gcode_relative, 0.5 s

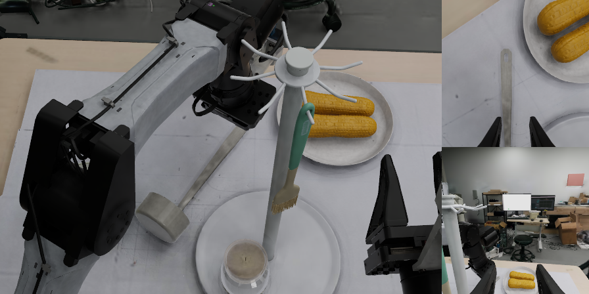R 214 -183 348, 98 11 19, 11 -99 0, 46. L 455 -27 82, 20 -13 -97, -52 -85 1, 33. Camera -74 -21 818, 54 3 -84, 5 -100 0

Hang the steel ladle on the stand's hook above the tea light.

T1 G91 G1 X0.0 Y0.0 Z0.0 A0.0 B0.0 C0.0 S45.8
T2 G91 G1 X7.1 Y-0.2 Z-15.8 A1.3 B2.4 C-0.3 S33.5
